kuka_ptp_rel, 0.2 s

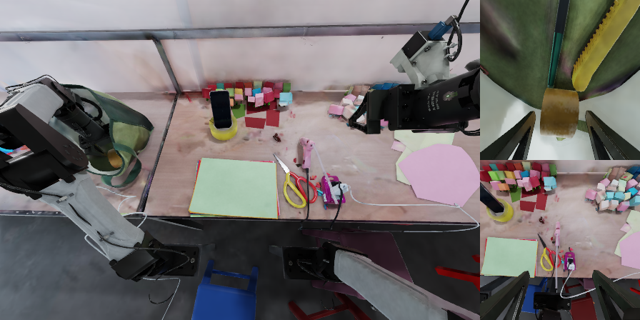R joints -12 76 98 -84 -7 -12, 273 -270 320, 48 1 -88, 3 -100 0, 92. L joints 37 136 120 -78 -1 0, 356 500 60, -7 -2 -100, 59 -81 -2, 71. Camera 56 -1 556, 47 2 -88, 2 -100 -1

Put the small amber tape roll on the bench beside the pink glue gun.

L: GRIP(70.2)
